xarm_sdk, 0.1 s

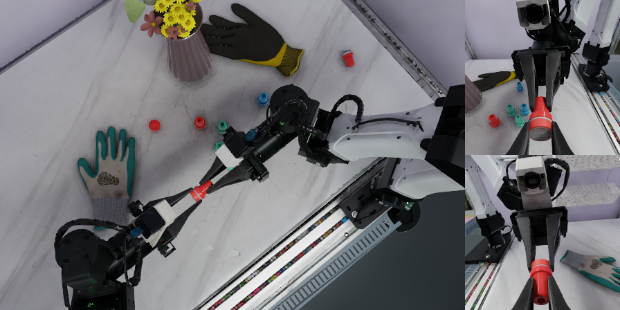R 219 -10 182, -1 100 -6, 100 0 -7, 17. L 218 34 180, 2 -99 -16, -100 -2 -3, 24. Camera 151 -5 773, 14 -11 -98, -61 -79 0
right.set_servo_cartesian([219.0, -9.9, 182.5, -131.1, -84.5, 41.3])
right.set_gripper_position(145)
left.set_servo_cartesian([217.9, 34.3, 180.0, -169.1, -80.5, -99.8])
left.set_gripper_position(211)

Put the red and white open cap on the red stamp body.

right.set_servo_cartesian([221.1, -8.9, 188.3, -138.7, -86.3, 48.9])
right.set_gripper_position(21)
left.set_servo_cartesian([220.0, 25.2, 185.1, -72.0, -88.6, -197.1])
left.set_gripper_position(119)
